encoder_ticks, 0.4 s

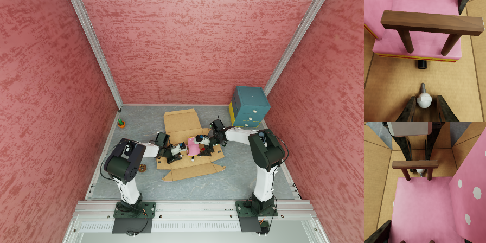R joints 24 115 69 -26 -48 -67, 320 -30 52, -11 76 -64, 99 15 0, 78. L joints -22 101 42 -3 34 45, 288 85 17, 15 -67 -73, -97 -23 2, 30. Camera -130 85 869, 64 -2 -77, -1 -100 2
2317,3351,2836,1748,1497,1290,78,1799,3196,2528,2019,2437,2561,30

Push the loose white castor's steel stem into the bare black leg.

2317,3351,2836,1748,1497,1290,72,1795,3198,2529,2037,2426,2552,31
